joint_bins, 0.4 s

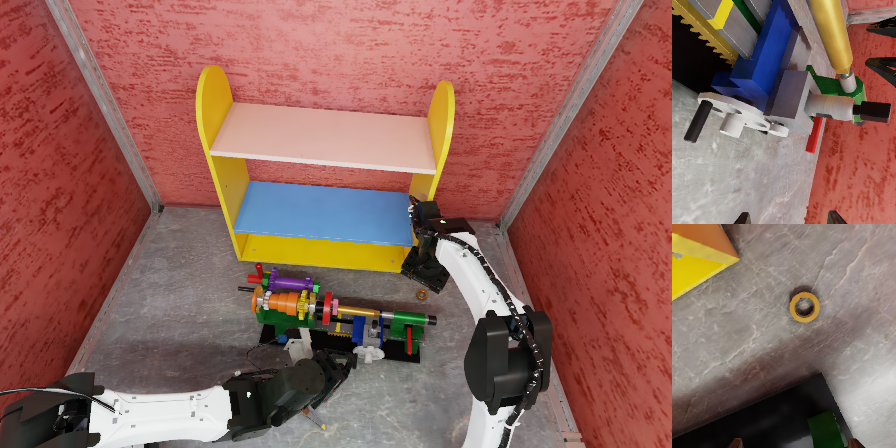R joints 10 113 101 -68 6 40, 416 -246 145, 20 -8 -98, -50 -87 -3, 49. L joints -68 85 42 13 -19 -96, 203 -63 152, 60 -64 -48, 27 -41 87, 36. Camera -60 -33 882, 66 0 -75, 4 -100 3

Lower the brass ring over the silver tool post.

123 137 131 131 129 126 136 128 128 128 128 128 128 99
